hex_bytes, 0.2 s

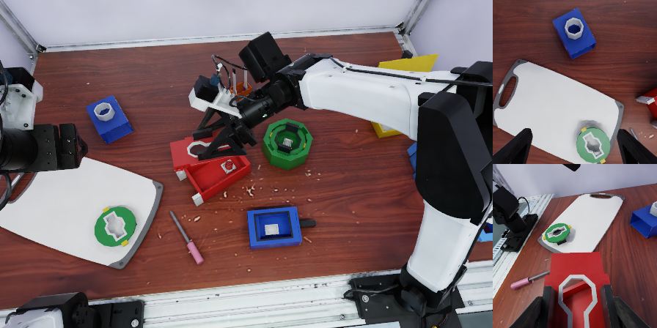R -77 478 287, -83 45 -33, -26 21 94, 63. L -321 422 234, -5 88 47, 99 0 10, 85. Camera 617, 0 90 44, 100 0 0

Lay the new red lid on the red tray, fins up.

7D28188717E881048E7447FD8008088078057F61AE
